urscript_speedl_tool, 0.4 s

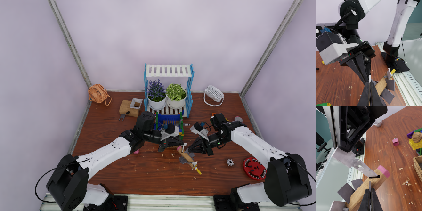R 147 697 307, -91 36 -22, -1 49 87, 3. L 96 632 309, 96 21 -16, -17 3 -98, 2. Camera 882, 0 77 63, 100 0 0

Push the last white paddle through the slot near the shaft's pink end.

speedl(in_tool([0.000, 0.000, 0.000, 0.00, 0.00, 0.00]), a=5) # right
rq_move(255) # right
speedl(in_tool([-0.001, -0.001, -0.001, 0.00, 0.00, 0.00]), a=5) # left
rq_move(255) # left
